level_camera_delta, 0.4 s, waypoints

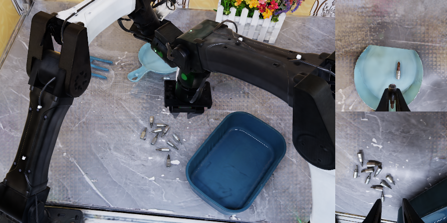R 32 629 384, -10 100 0, 99 10 3, 29. L -27 649 637, 27 93 24, 84 -10 -54, 10. Camera 726, -1 85 53, 100 1 0

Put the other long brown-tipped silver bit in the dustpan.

R474515423489503494499 L499525513499510497490
